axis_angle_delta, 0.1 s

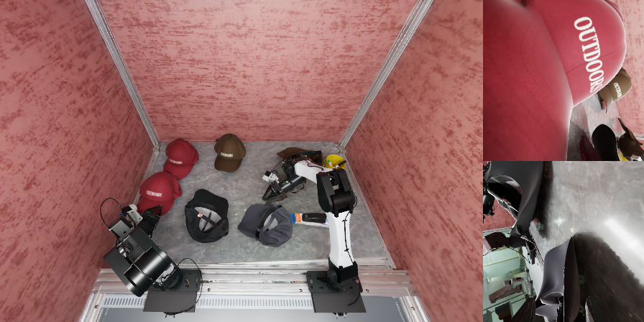R 322 -65 73, -38 79 -49, 20 -44 -87, 38. L 258 420 77, 89 -14 -43, 33 -43 84, 27. Camera -117 60 890, 63 -1 -77, 1 -100 1

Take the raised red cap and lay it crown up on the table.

right gripper: 3.9
left position: -1.9 -0.5 -3.3; rotation: 0.03 0.98 -0.20 5.9; gripper: 3.7
